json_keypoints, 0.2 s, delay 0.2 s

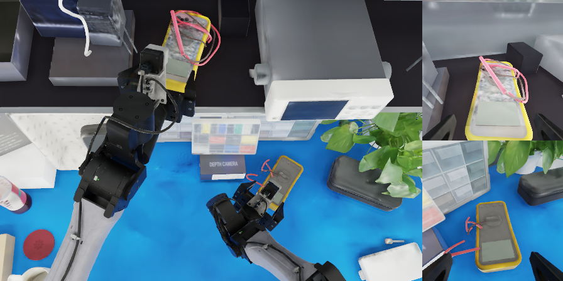R 297 -198 113, 69 -60 -41, -67 -75 -3, 91. L 417 53 517, 96 -26 -15, -26 -97 1, 91. Camera 4 3 1082, 43 -5 -90, -2 -100 4
{"right": {"points": [213.8, -126.4, 162.0, 333.8, -156.7, 115.1, 259.6, -239.7, 111.4]}, "left": {"points": [302.1, 83.8, 534.8, 402.5, -0.7, 517.7, 431.1, 106.8, 516.8]}}

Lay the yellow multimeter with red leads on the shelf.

{"right": {"points": [194.9, -123.2, 223.9, 305.1, -140.7, 152.6, 235.5, -228.4, 154.4]}, "left": {"points": [258.3, 98.6, 519.3, 353.4, 13.5, 483.7, 384.2, 121.1, 484.9]}}
